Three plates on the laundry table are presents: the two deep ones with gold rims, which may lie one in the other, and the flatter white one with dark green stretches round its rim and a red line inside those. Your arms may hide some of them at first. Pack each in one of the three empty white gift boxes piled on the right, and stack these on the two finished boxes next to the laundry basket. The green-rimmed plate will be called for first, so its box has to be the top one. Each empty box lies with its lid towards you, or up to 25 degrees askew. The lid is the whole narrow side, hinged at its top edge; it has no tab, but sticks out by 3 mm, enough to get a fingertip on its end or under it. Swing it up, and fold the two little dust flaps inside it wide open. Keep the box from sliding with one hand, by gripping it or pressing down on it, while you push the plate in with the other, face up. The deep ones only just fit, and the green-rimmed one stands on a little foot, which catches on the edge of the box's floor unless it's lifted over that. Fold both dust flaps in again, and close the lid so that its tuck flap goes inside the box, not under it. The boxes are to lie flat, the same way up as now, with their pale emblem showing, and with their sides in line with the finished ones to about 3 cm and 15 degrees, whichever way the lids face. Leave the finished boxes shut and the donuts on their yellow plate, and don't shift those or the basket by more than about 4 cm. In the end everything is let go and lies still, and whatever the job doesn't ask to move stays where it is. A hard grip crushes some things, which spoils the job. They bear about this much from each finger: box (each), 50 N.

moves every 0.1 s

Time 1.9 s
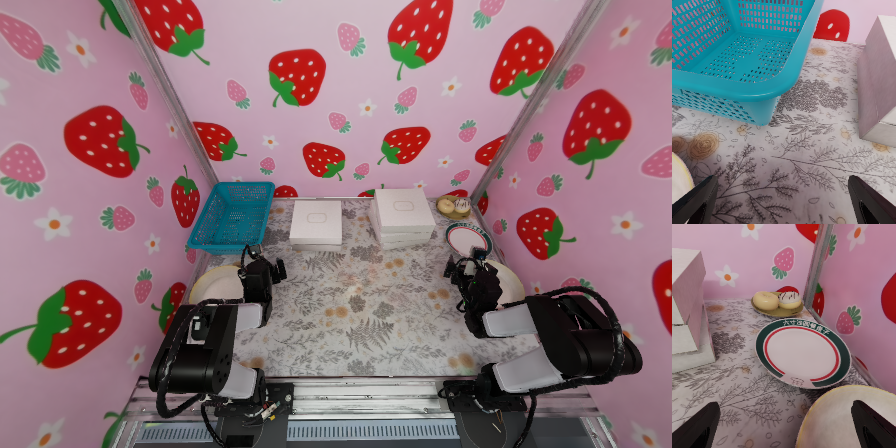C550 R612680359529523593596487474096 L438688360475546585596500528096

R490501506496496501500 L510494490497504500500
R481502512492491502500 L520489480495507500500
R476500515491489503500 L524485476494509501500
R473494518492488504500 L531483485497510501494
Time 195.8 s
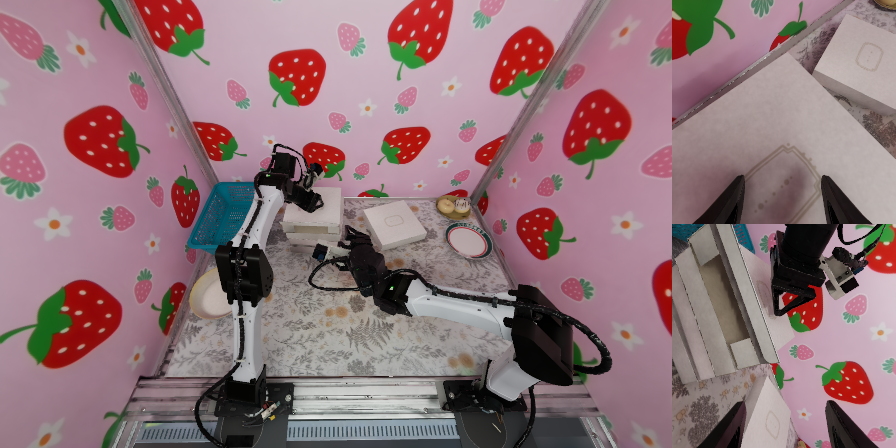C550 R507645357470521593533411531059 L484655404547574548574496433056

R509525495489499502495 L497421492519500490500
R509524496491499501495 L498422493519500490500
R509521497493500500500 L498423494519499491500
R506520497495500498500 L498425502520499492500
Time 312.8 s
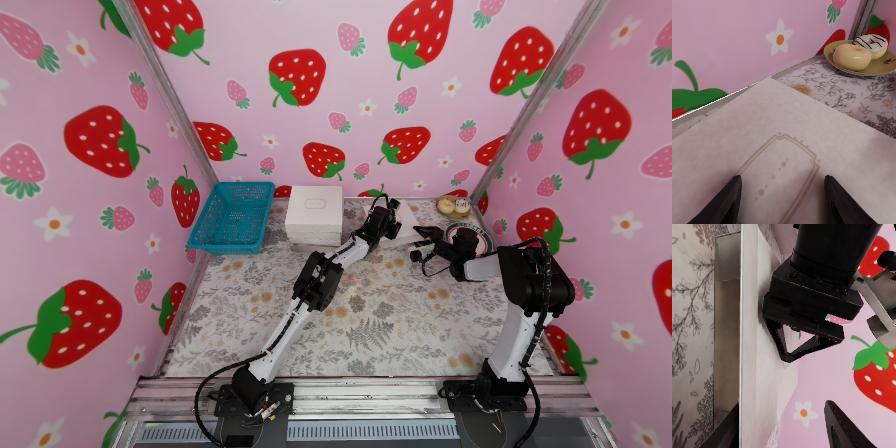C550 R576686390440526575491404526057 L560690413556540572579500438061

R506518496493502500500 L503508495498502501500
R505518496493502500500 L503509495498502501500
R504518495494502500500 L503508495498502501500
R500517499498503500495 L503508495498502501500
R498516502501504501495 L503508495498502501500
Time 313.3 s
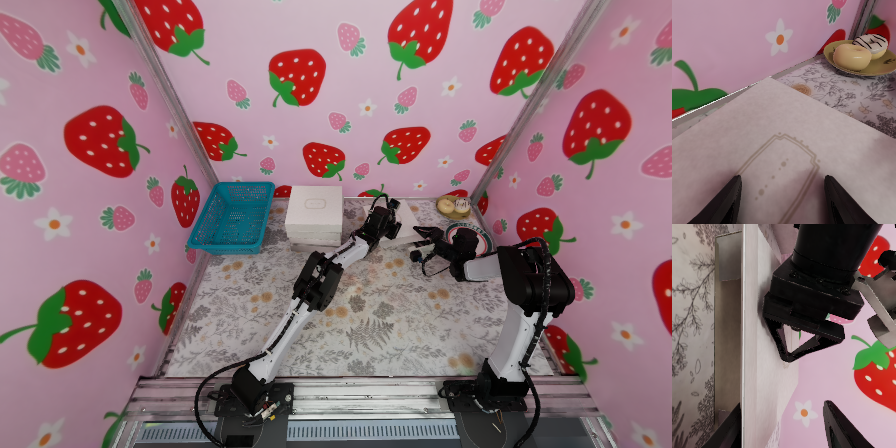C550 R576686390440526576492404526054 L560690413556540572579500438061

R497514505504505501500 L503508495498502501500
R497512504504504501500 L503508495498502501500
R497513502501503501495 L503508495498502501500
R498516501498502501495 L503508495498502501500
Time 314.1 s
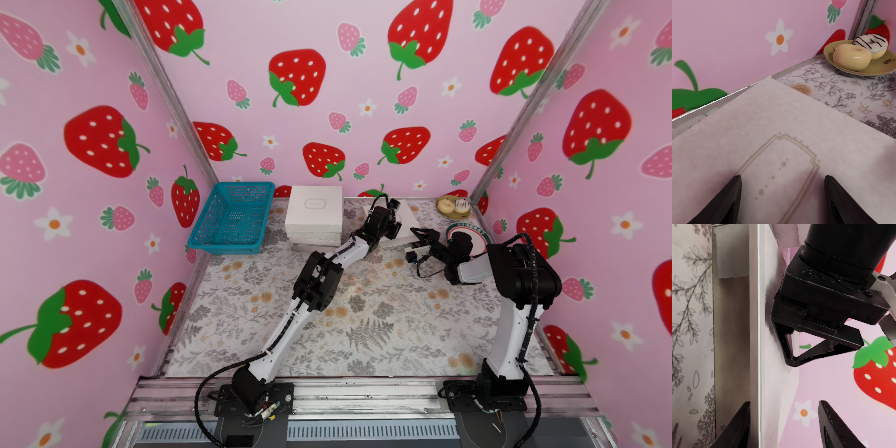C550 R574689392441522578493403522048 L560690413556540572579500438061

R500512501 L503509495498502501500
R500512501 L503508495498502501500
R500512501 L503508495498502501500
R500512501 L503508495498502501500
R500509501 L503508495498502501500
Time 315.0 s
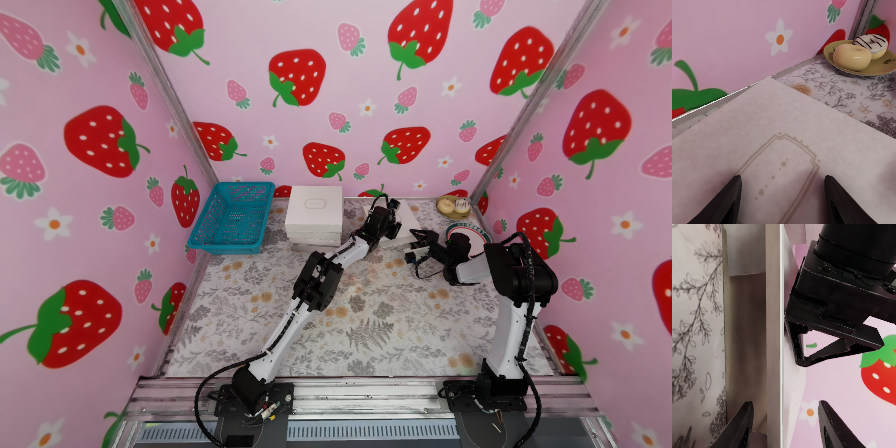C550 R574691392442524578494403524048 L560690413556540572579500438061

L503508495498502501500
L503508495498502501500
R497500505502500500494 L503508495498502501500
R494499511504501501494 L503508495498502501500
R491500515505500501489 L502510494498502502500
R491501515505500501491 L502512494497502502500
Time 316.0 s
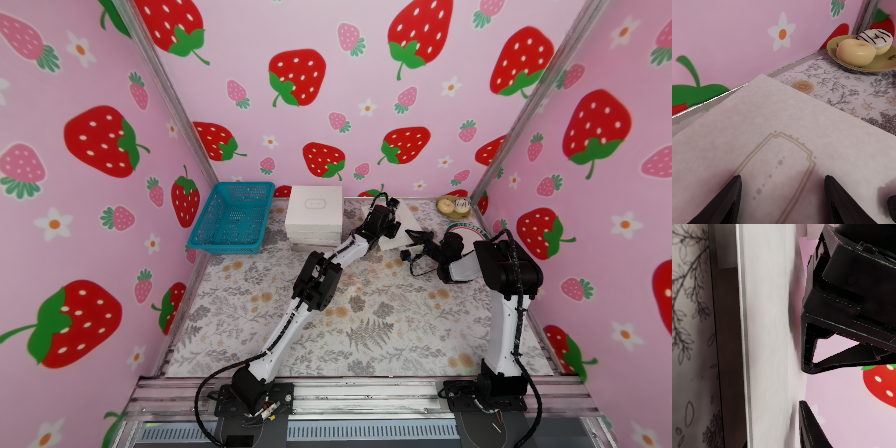C550 R572694397443520580495402521018 L559690413555544571579500439061

R496494500502499501486 L498454495500503500500
R496494500502499500490 L495440495502503498500
R496496499501499501494 L492427494504503497500
R497497498 L494429497505502495500
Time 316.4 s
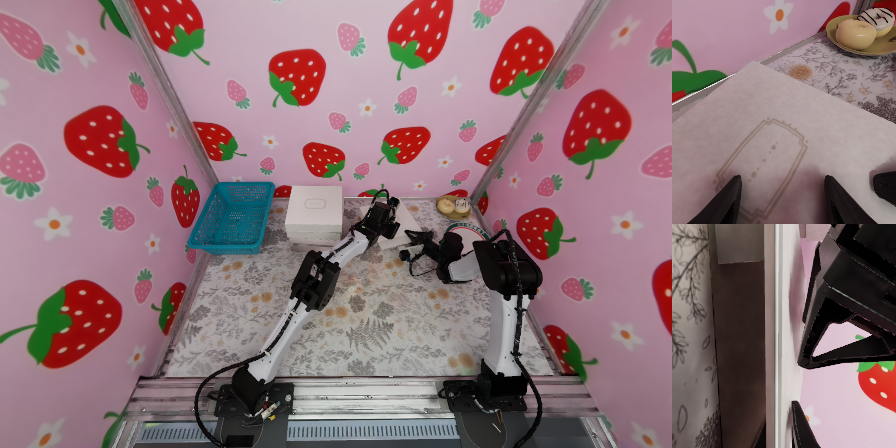C550 R571693397443519580493402518010 L557690409553553566578501437061

R498497498 L497426501508502493500
R499497498 L502426505511501490496
R499498498 L503426507512501489500
R499498498 L503426508513500489500
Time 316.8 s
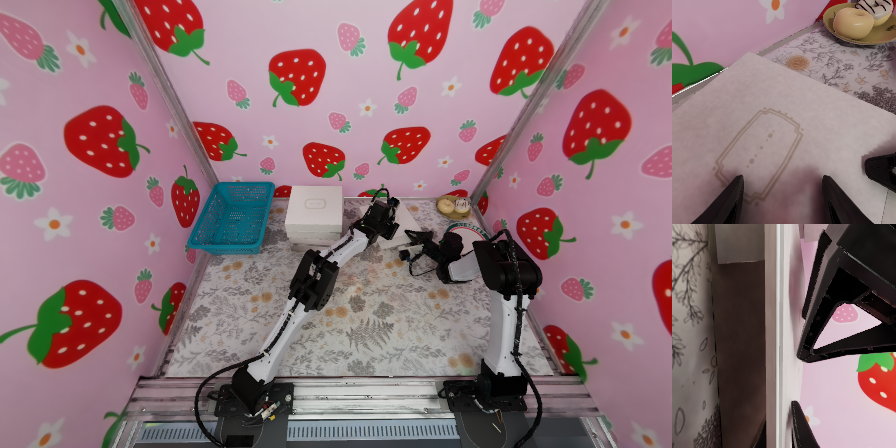C550 R571693397443518580494402518010 L556689407552557564577501436058

R499498498 L504426509513500489500
R499498498 L504427509513500488500
R499499498 L504427509513500488500
R499499498 L504428509513500488500
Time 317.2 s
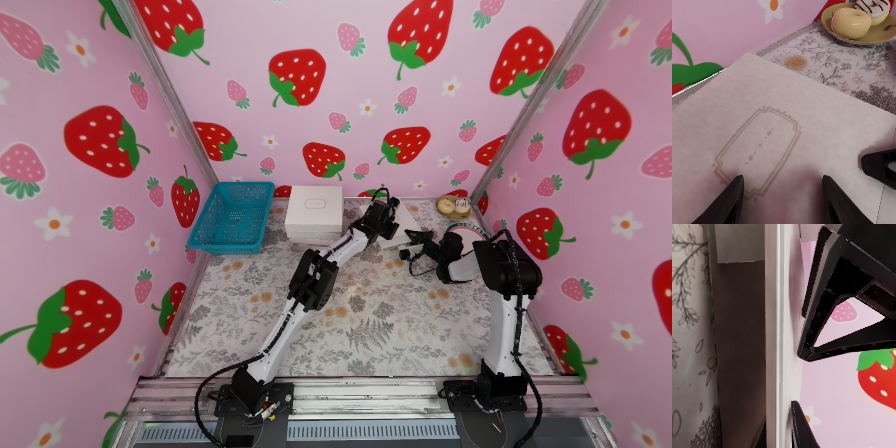C550 R571692398443517580496402519010 L556688407553557563576501436058

R499499498 L501416510513499489500
R499500498 L501419512514499489500
R499501498 L502426513514499489500
R500500497 L499422513513499490500
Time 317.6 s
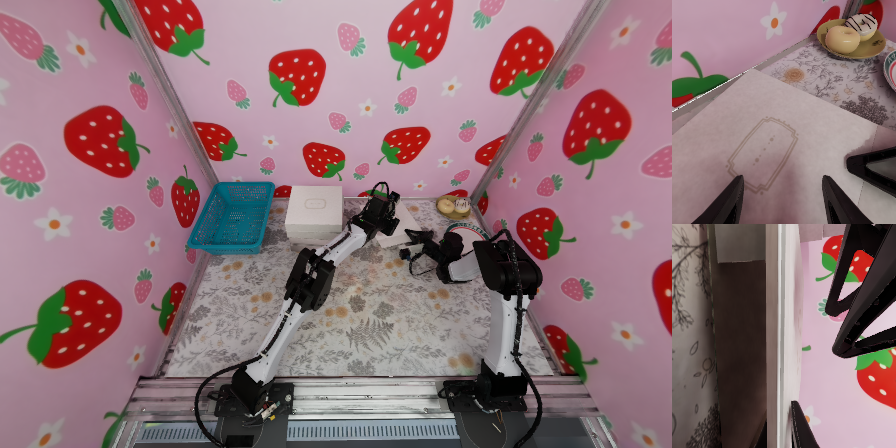C550 R571692397442517580497402519009 L555681406554556563576500435058

R500500497 L497417511512499491500
R500501498 L498421510512498491500
R501502499 L500428510513498490500
R501503499 L501436509513499491500
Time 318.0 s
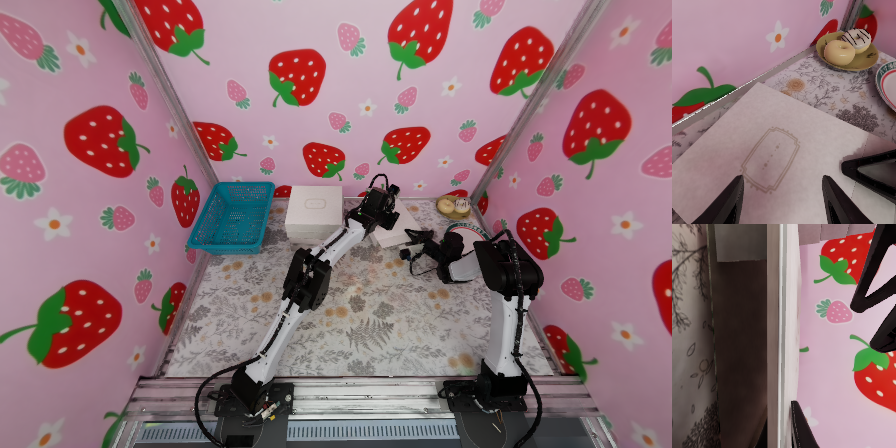C550 R570691397442516580497402518009 L553673407554555563576499435058

R501502499 L499431509513499491500
R501501498 L495421508514499490500
R501501498 L496421509515499490500
R501502499 L498423510515499489500
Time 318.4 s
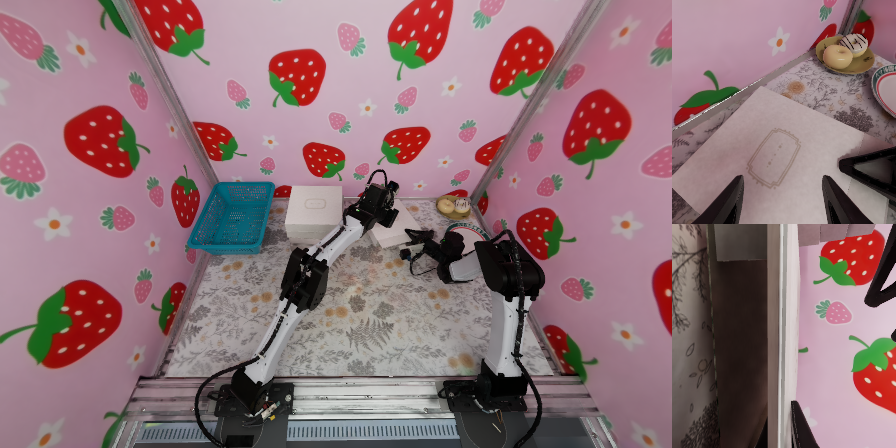C550 R570690397442517579496402518009 L551668406554555563576499436058

R502502499500500498500 L498418510516499489500
R502502500 L499427509515499490500
R502495501503500499500 L493421506515498490495
R502495501 L494428506514498490495
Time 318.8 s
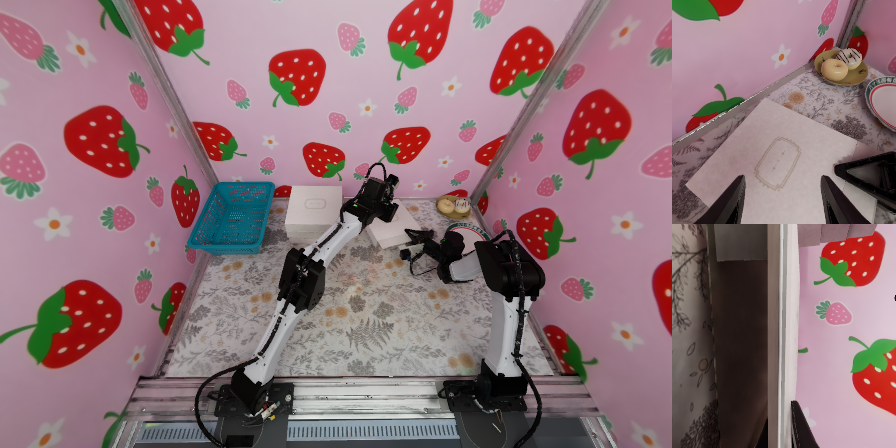C550 R570690397442517579496402518009 L550661406555553565577499436054

R502488502505500500500 L489419505515498490500
R501488502505500500500 L492429506514498490500
R501481504507500501500 L489428505514498490500
R502478505508501501500 L482427503512497492500
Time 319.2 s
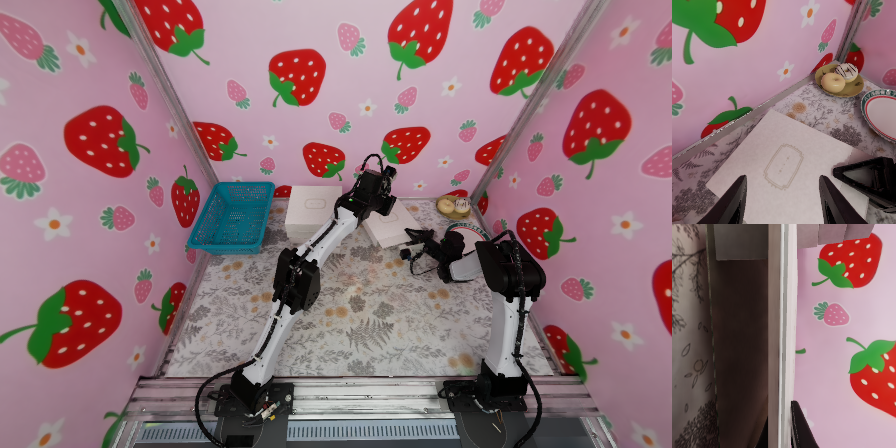C550 R570689397441516579496402517009 L547652406556550566577498436053

R503474507510502502500 L474424500510497493500
R504475507509502502500 L478431501510497493500
R505471509511503502500 L476428501510498494500
R505460509511506501500 L472431500510498494494
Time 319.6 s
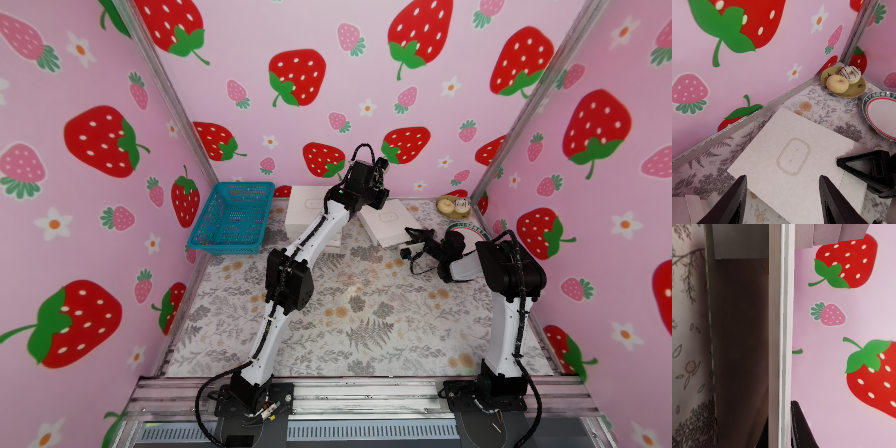C550 R570688397441515579496401515009 L539644405554552567579497439052

R506448509512508501500 L466433498509498495494
R507439508512510501500 L459436498509498496500
R507452507509510501500 L469444500509498497500
R508460505507511501500 L469455499508499498500
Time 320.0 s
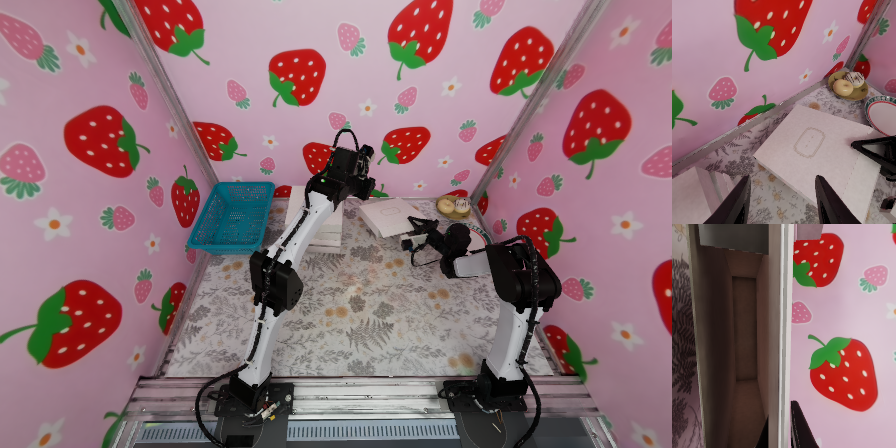C550 R570672398444506583497400505009 L527634404551553568581496442048

R508464505506511501500 L469463499507499499500
R508458504506512501500 L463462497507499499500
R508461505507510501500 L469459500509499498500
R508457505508511501500 L467458501510499499495
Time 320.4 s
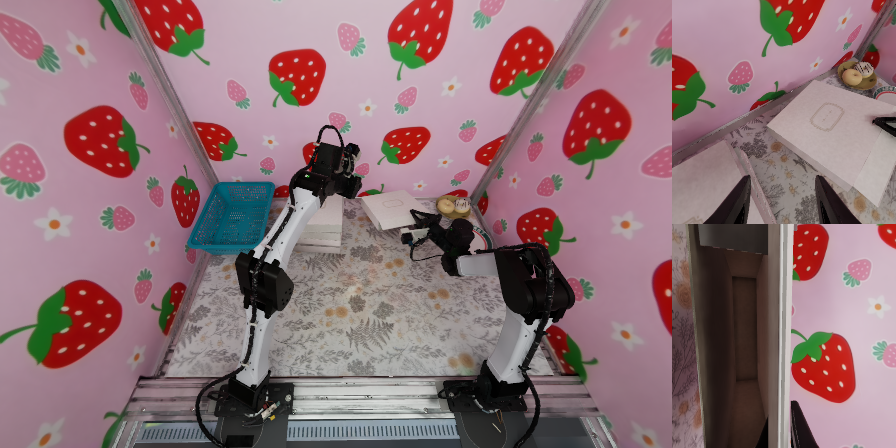C550 R569662398449503586497400502009 L515632403549557566582495444047

R507457505508511501500 L467462501509500499495
R506451505508512501500 L462466499508500500500
R506455505508511501500 L469468501508500500500
R502451505510511501500 L468467501510500500500
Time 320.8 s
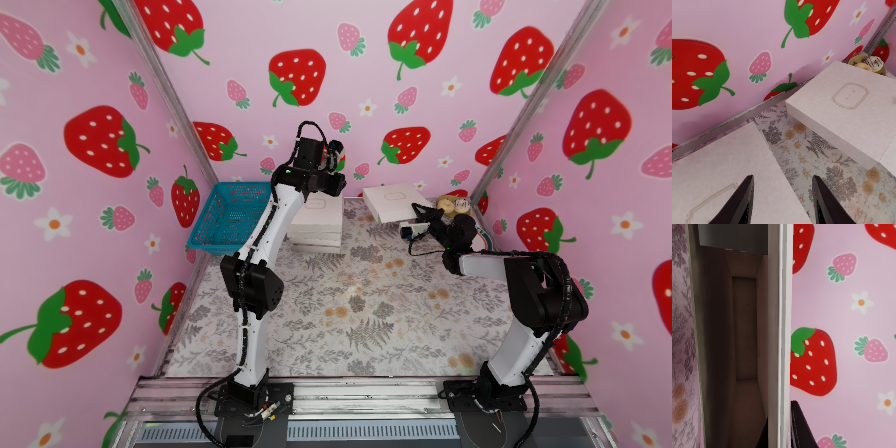C550 R568653397453500589498400499009 L503631402546560565584495446043

R498449506511512501500 L469467500511500499500
R493442505512513501500 L463466499511500499500
R497446505512511501500 L470464502512500499500
R494450504513513502500 L469463504513500499495
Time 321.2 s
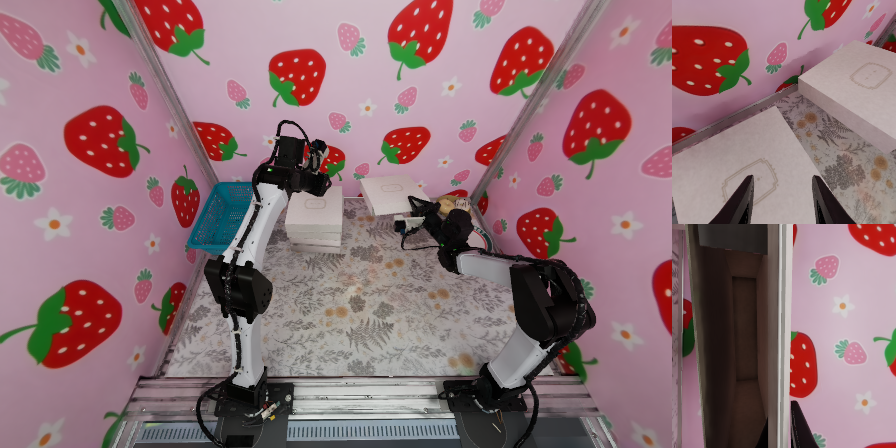C550 R563644396458496590498400495009 L491629400544561566585495448042

R489456504513514502500 L469468502512500500495
R483458502513516502500 L463472501510500501500
R487460502513514502500 L469471503511500501500
R487463502512514502500 L482470505512501500500
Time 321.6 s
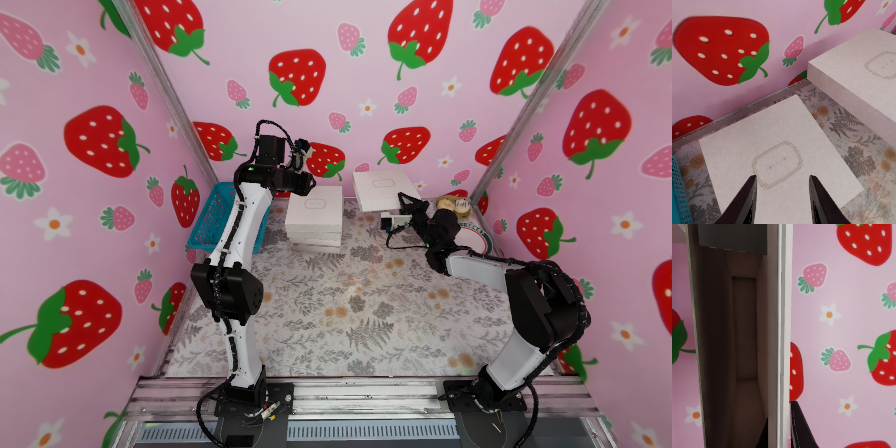C550 R553639394462492592496401490009 L479629399542563566587495450039

R484466502511514503500 L497471505512502500500
R478467501511514503500 L504471505512502500500
R469473500510511503500 L504472505512502500500
R469482502508509502500 L504471506513502500500
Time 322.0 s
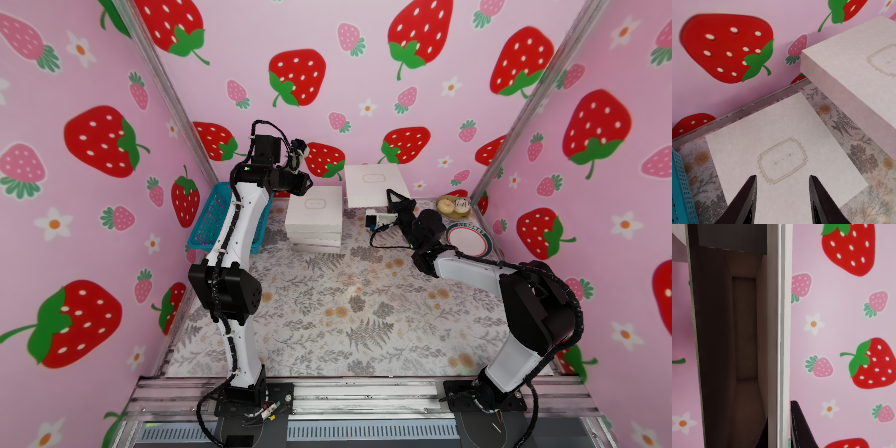C550 R541634392467488593496401485009 L478629399542563566586495450039

R471489504506508502500 L504471506513502500500
R483489505505508502500 L504472506512501500500
R480488504506508503500 L504477507510501499500
R476488503505508503500 L503485507508500499500
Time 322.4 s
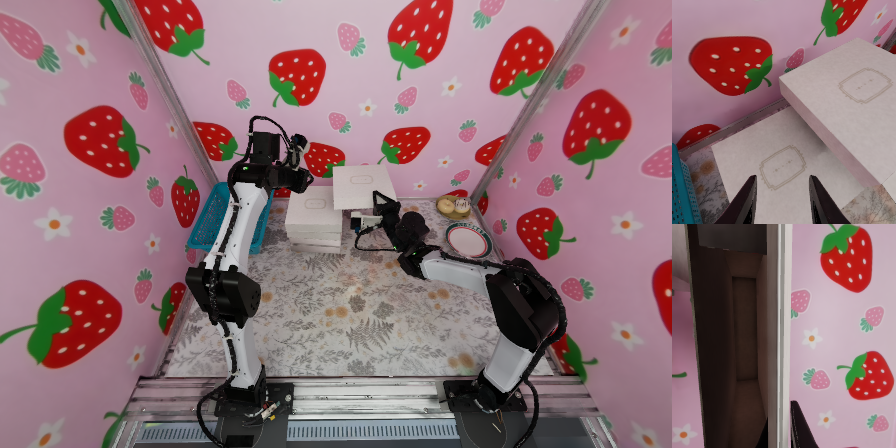C550 R531634390467487594495401485009 L479624399543558569586499448039

R468491502505507503500 L501491507505500499500
R476492502505506503500 L500494504503500500500
R477494503504506503500 L500498502
R476494504504507503500
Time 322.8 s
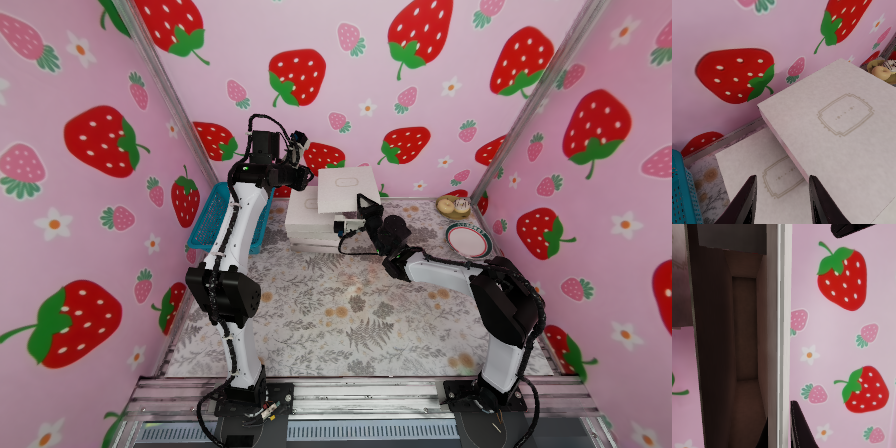C550 R519634388467486593495401484009 L479622400543555571586500448039

R469494503504507503500
R476494502504506503500
R474497501503505502500
R474497502503506502500 L499503501
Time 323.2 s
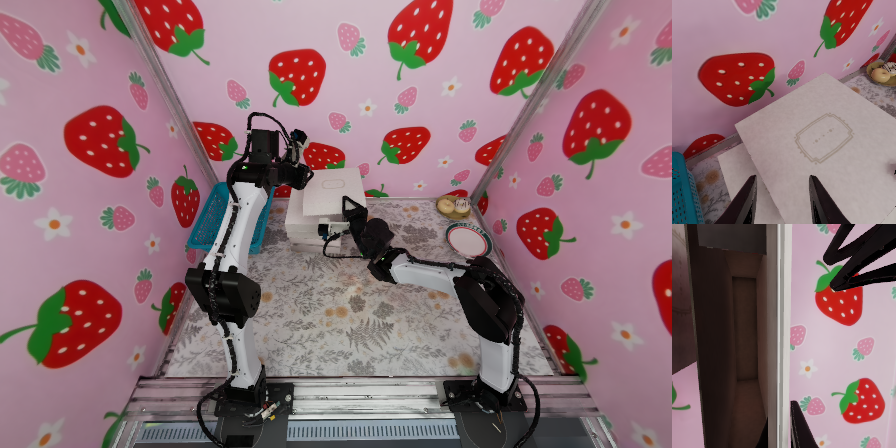C550 R508635386466486593495402483008 L479620400543554572586501448039

R470496503503507503500 L499505500
R477497503503506502500 L499506500
R479499501503505502500 L500505500
R485498503503506502500 L499505500
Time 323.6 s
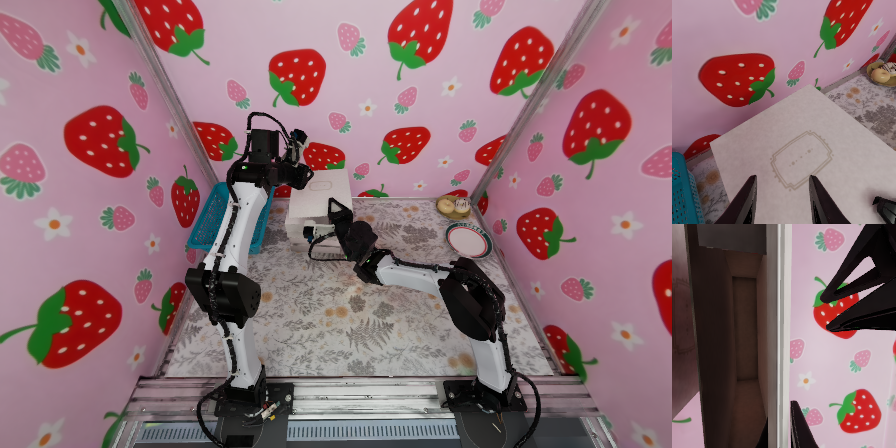C550 R497635384465485593495402483008 L479620400543554572586501448039

R486496505503506503500 L499505500
R489496506503506503500 L500505500
R489496504503505503500 L500505500
R492497503503505503500 L500504501
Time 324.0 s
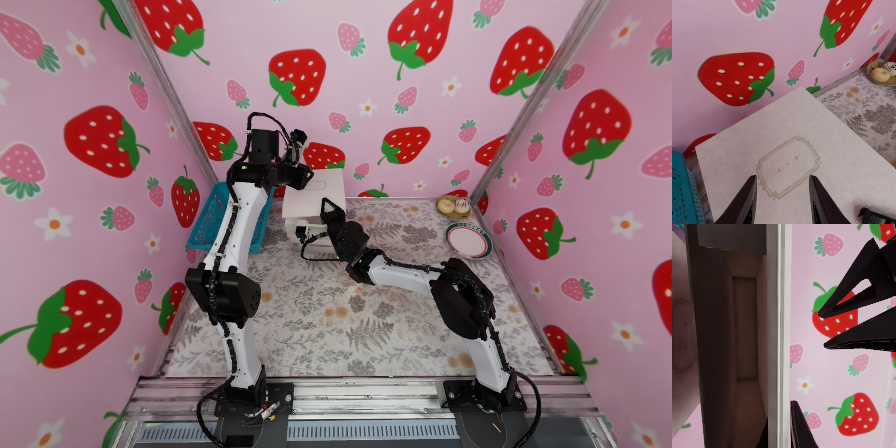C550 R492635384466485593495402482008 L479621400543555572586501448039

R494498504502505503500 L500504501
R495498505502505503500 L500504501
R494497505502505503500 L500503501
R494497504503505503500 L500503501
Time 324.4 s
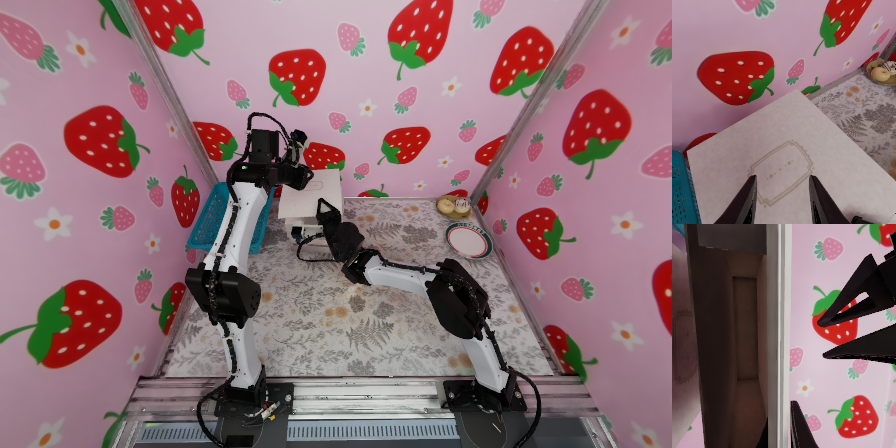C550 R490635384466485593495402482008 L479621400543555572586501448039

R496497504503505503500 L500503501
R499498505503505503500 L500503501
R502497506502505503500 L500503501
R503496506502505503500 L500502501
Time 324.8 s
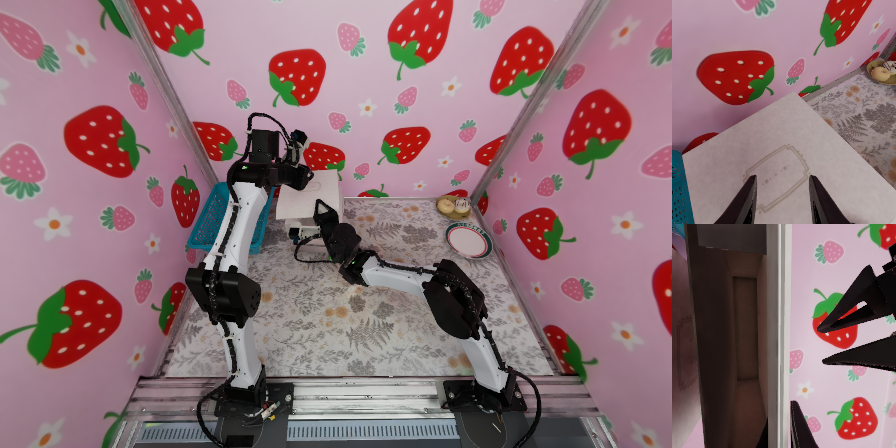C550 R488636383466485593494402482008 L479621400543555572586501448039

R503495506503504503500 L500502501
R503494506503504504500
R503495504503504503500
R504496503502503503500
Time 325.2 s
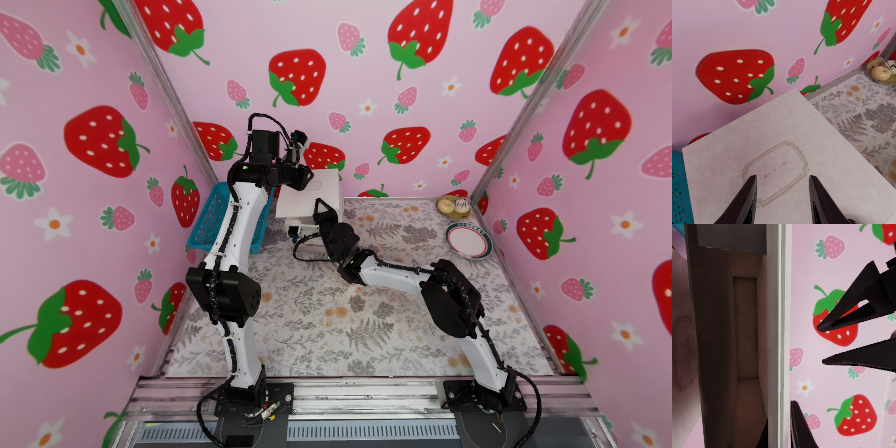C550 R488636385469484594494402482008 L479622400543555571586501448039

R503495501502502503500
R502495500
R501496500
hold
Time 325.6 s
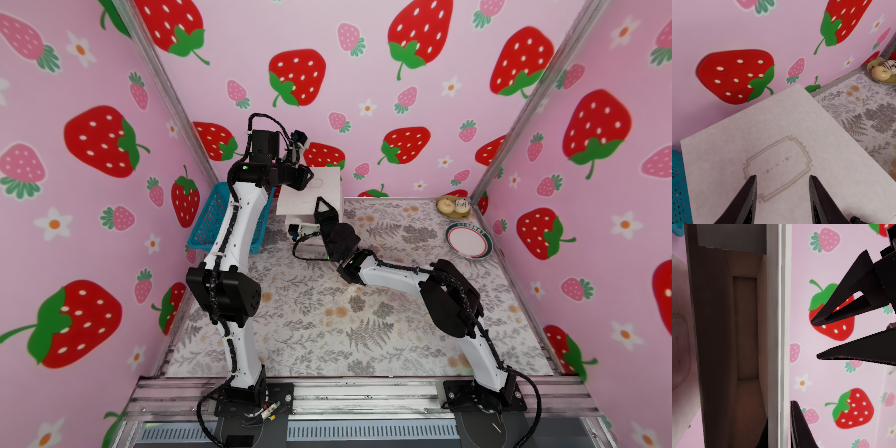C550 R489635385471482594497402480008 L479622400543555571586501448039

hold
hold
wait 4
R500516497500502500500 L499500500
R500531494500504500500 L498500501500499500500
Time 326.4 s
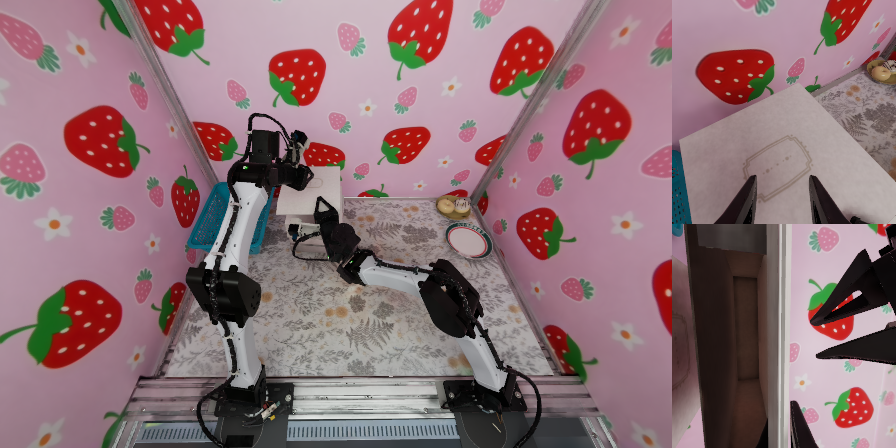C550 R489635385472481594498402479008 L479622400543555571586501448039

R500535493499504500500 L498500501
R499540493495502497500 L496515506497496502506
R499537494491501497500 L494529511494493504506
R502524496493501498500 L494529511494493504500
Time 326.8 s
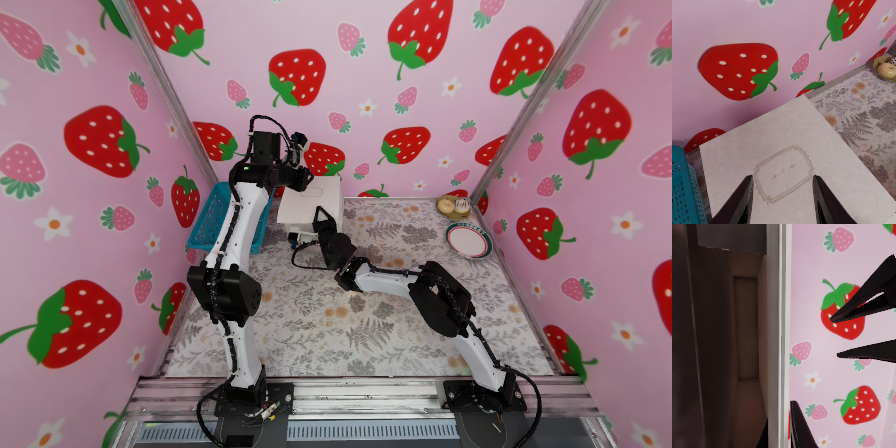C550 R488644383474483595496402482008 L478625402540558571587501451044

R502522497490500499500 L495536513492492504507
R501524496487500499500 L496537513492492504507
R501521496488500498500 L497527509494493503500
R502514495488500499500 L497530511493493503506
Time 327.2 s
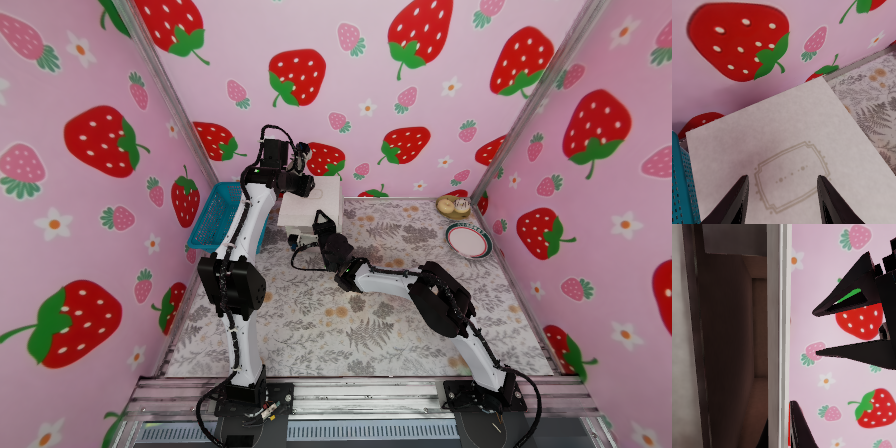C550 R488648384474490596497401489008 L477636405533565568590501456052

R503505495489500501500 L497532514493492503506
R502503494491499500506 L498529512495494502500
R503501495493500500506 L499521508498496501500
R503500495495500500515 L499512502
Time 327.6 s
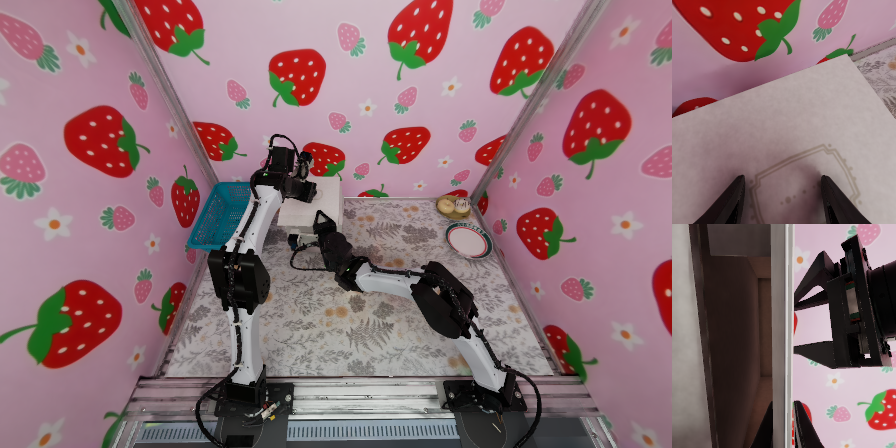C550 R488650383474495596499400494016 L477646408529570566591501459056

R503497494496500499511 L499511500501498500500
R504494490497500500511 L499511497
R506490486498500501506 L498512496497498501500
R506489481 L498512495496498501500
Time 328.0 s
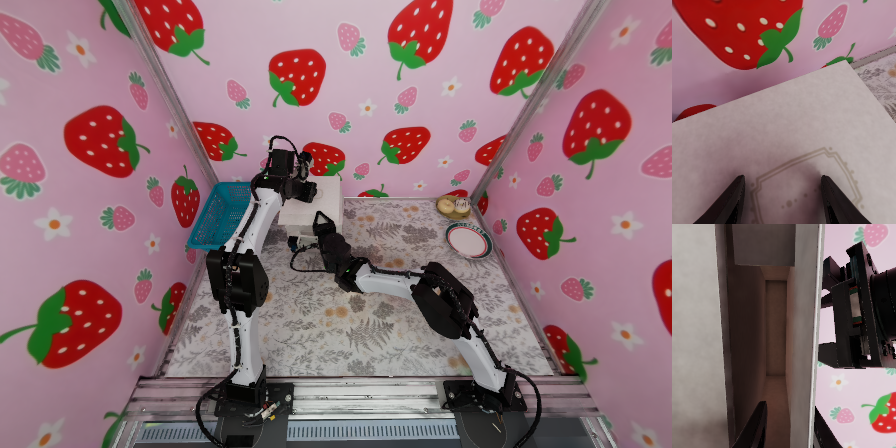C550 R488651382474497596497400496029 L477646409530567569591501459056

R508488480 L498512494495498501500
R507488480 L498512493495498502500
R508488483 L498512493495498502500
R509487485 L498512493495499502500
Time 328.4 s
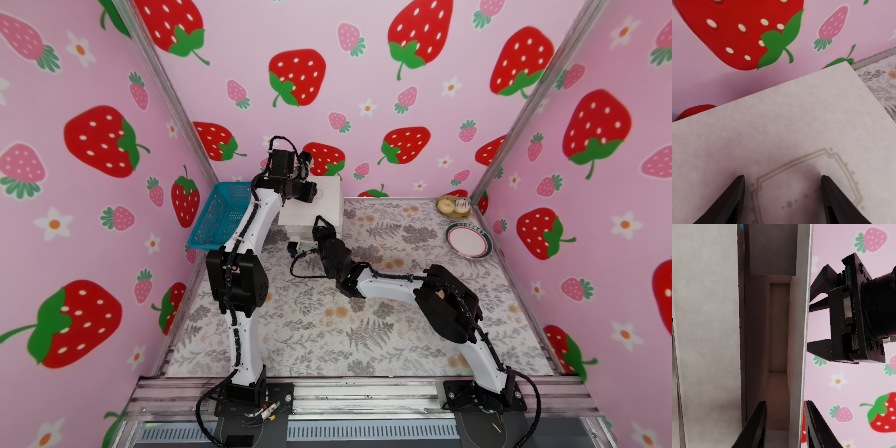C550 R488652378473499596496400498029 L477646409529566569592501460056

R509487486 L498512493495499502500
R508487485 L498511493495500502500
R508486487 L498511494495500501500
R508485489 L499511494495500501500
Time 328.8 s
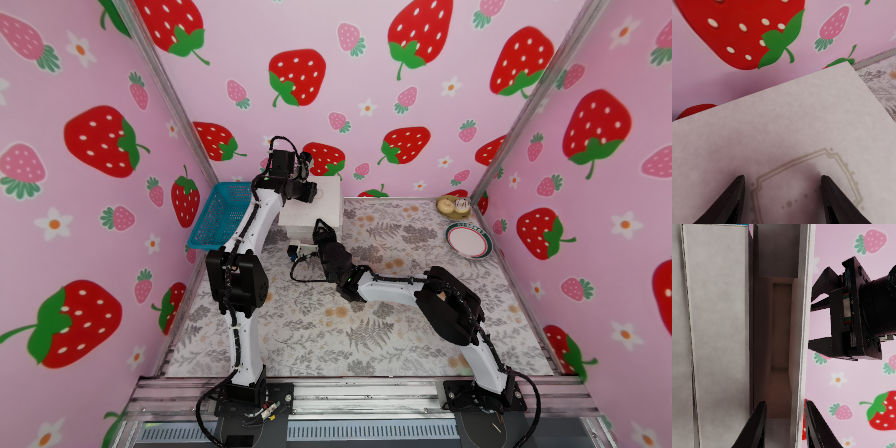C550 R488653375473499596495400498029 L477646409529566569592501461056

R508484492 L499511494495500501500
R508484494 L499510494495500501500
R508484494 L499509495496500501500
R508484494 L499509495496500501500
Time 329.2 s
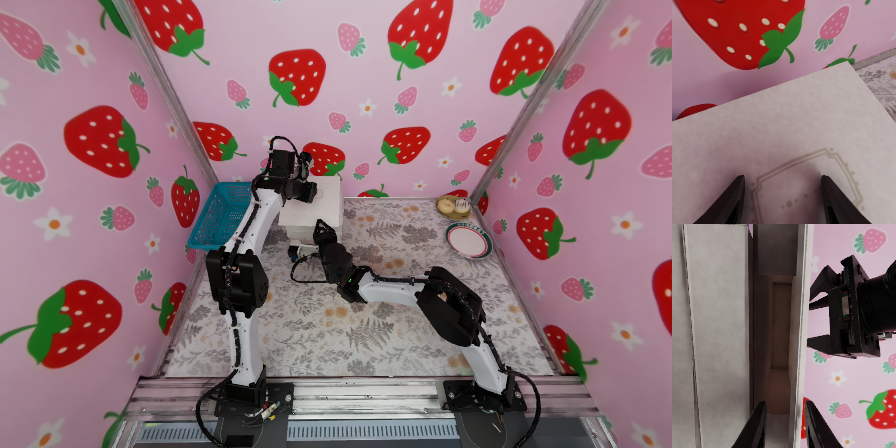C550 R489652375474499596496400498029 L477646409529566569592501461056

R506484495 L499509495496500501500
R503489496 L499509495496500501500
R501498498 L499509495496500501500
R500505500 L499509495496500501500
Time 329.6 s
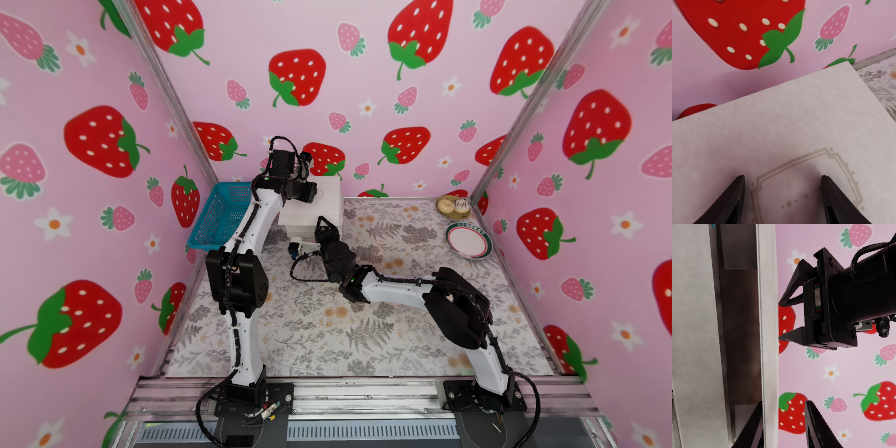C550 R490647373474497597500400496029 L477646409529566569592501461056

R500506500 L499509495496500501500
R499505501 L499509495496500501500
R499504501 L499509495496500501500
R499504501 L499509495496500501500
R499504501 L499509495496500501500
R499504501 L499509495496500501500
R499504501 L499509495496500501500
R499503501 L499509495496500501500
R496502502499500498505 L499509495496501501500
R493500504498500497505 L499509495496501501500
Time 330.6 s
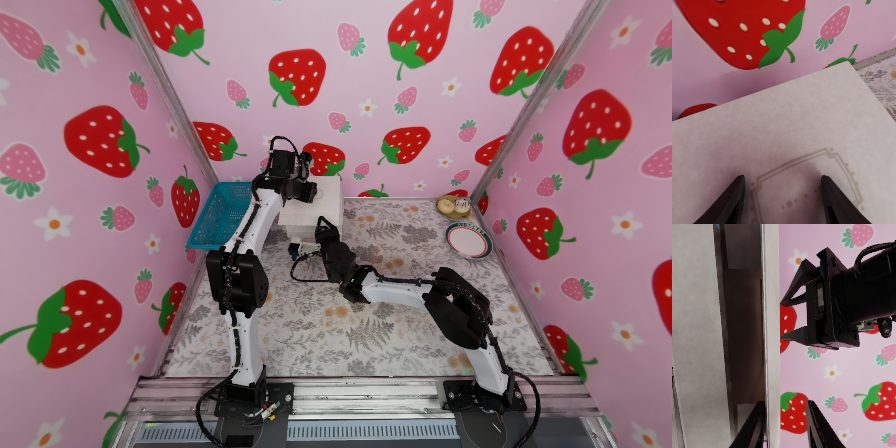C550 R490648373474497597499400497032 L477646409528566569592501461056

R495493502498500497512 L499509495496501501500
R497485499499500498510 L499509495496500501500
R499483498499500498514 L499509495496501501500
R501476497500499499509 L499509495496501501500
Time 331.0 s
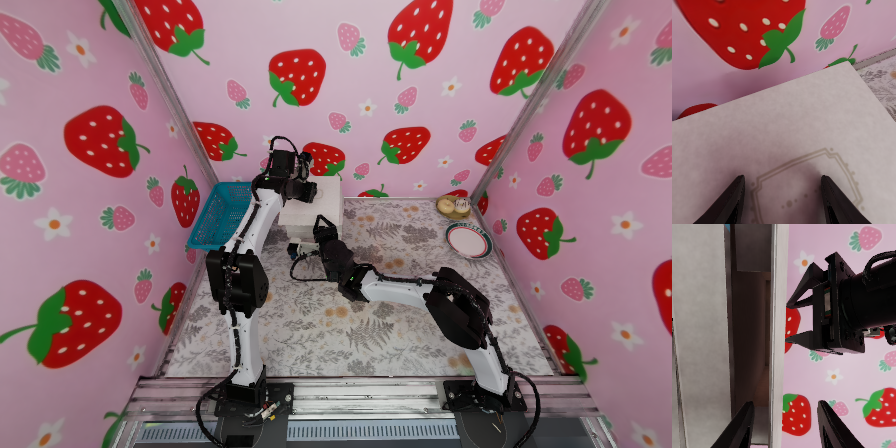C550 R489649374474501597495400500049 L477646409528566569592501461056

R503468498501499501505 L499509495496501501500
R505462499503499503500 L499509495496501501500
R505462501503499504500 L499509495496501501500
R504466503503499503500 L499509495496501501500
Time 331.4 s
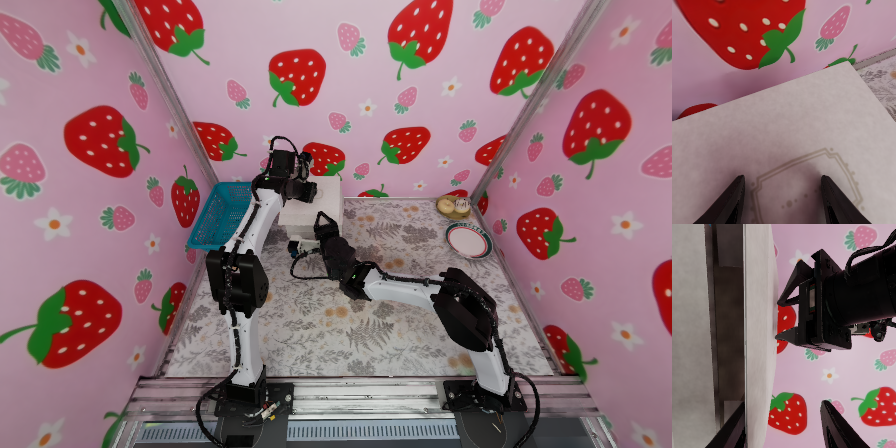C550 R490644373474501597495400499052 L477646409528566569592501461056

R504471504502499502500 L499509495496501501500
R506471507502499502500 L499509495496501501500
R508471508502500503500 L499509495496501501500
R509469510503500504500 L499509495496501501500
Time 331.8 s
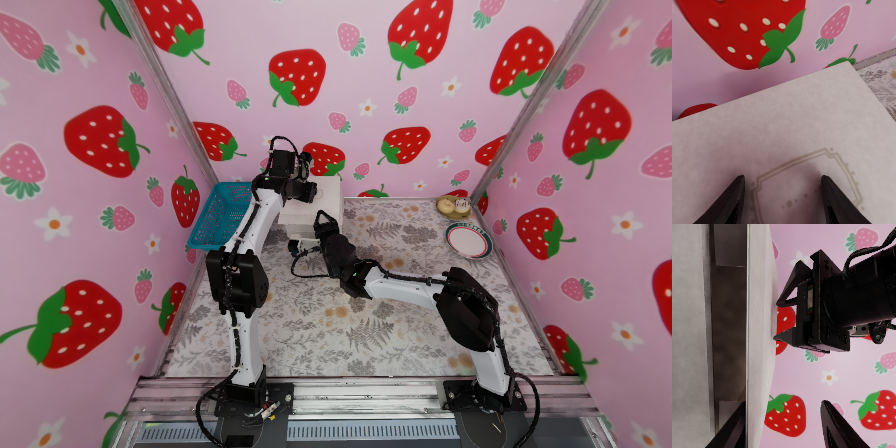C550 R490643374473502596494400500052 L477646409528566569592501461056

R509470509503500504500 L499509495496501501500
R509470508504500505500 L499509495496501501500
R508470506504501505500 L499509495496501500500
R507471505504501505500 L499509495496501500500
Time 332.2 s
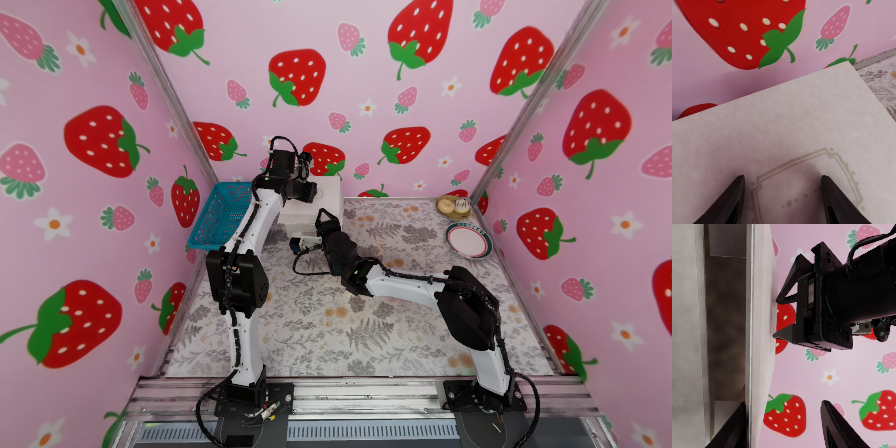C550 R491643375473502596494400500052 L477646409528566569592501461056

R505471503504500505500 L499510495496501501500
R504471502504500505500 L499509495496501501500
R504473502503500504500 L499509495496501501500
R503480501502500503500 L499509495496501500500
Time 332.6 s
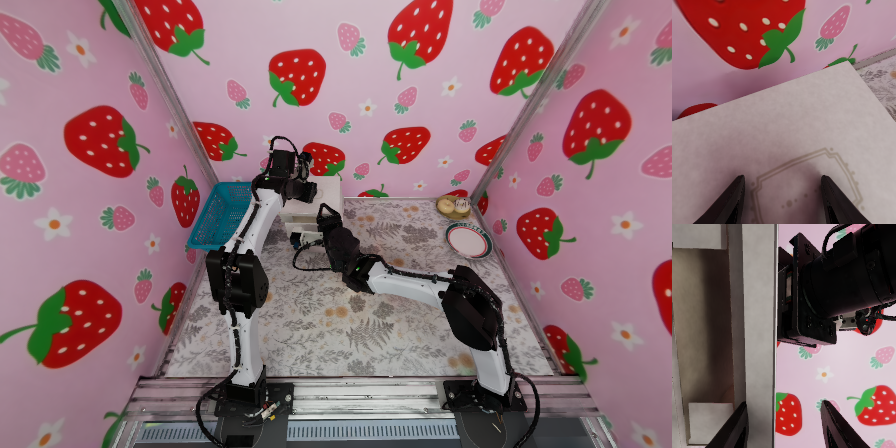C550 R492638376474499597497400498052 L477646409528566569592501461056

R501489499 L499509496496501500500
R499494498 L499509496496500501500
R498500499 L499509496496501501500
R498506499 L499509496496500501500
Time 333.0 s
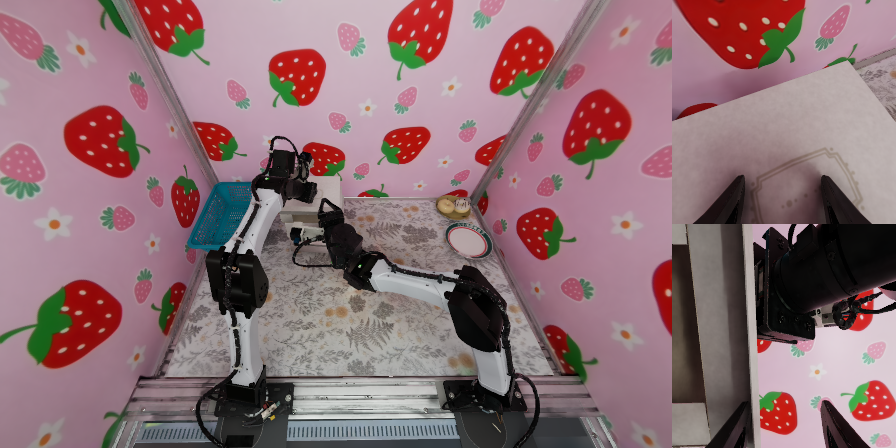C550 R493633376474497597500400497052 L477646409528566569592501461056

R498510500 L499509496496501501500
R498510500 L499509496496500501500
R498510500 L499509496496501501500
R498510500 L499509496496501501500
R499509501 L499509496496501501500
R499509501 L499509496496500501500
R499509501 L499509496496500501500
R500511498500500499500 L499509496496500501500
R501512496500500500500 L499509496496501501500
R501518495500500500492 L499509496496501501500
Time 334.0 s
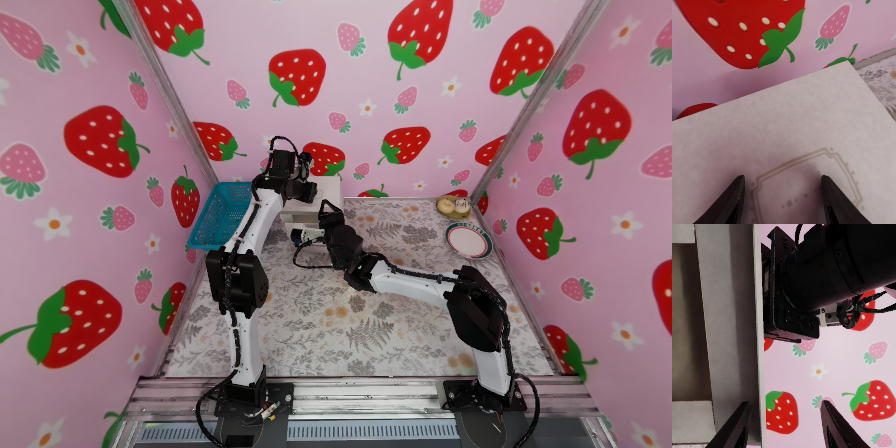C550 R493635376474497597499400497050 L477646409528566569592501461056

R500521495501500500492 L499509496496501501500
R499520496501500501491 L499509496496500501500
R498521497501500500495 L499509496496500501500
R497523499500500499495 L499509496496500501500
